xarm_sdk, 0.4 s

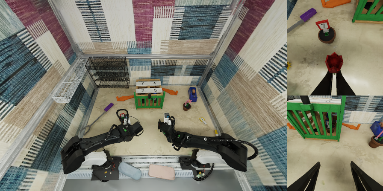R 269 -117 113, 90 7 -43, 9 -100 1, 73. L 215 166 99, 61 17 -78, 15 -98 -9, 6. Camera -124 30 897, 64 1 -77, -1 -100 -2
right.set_servo_cartesian([269.1, -116.9, 113.0, 178.2, -64.7, 6.6])
right.set_gripper_position(675)
left.set_servo_cartesian([215.2, 166.2, 98.6, -173.3, -38.7, 4.5])
left.set_gripper_position(59)

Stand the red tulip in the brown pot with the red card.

right.set_servo_cartesian([269.1, -117.0, 112.8, 178.0, -64.7, 6.8])
right.set_gripper_position(681)
left.set_servo_cartesian([219.3, 186.9, 124.8, -177.5, -52.9, 13.0])
left.set_gripper_position(0)
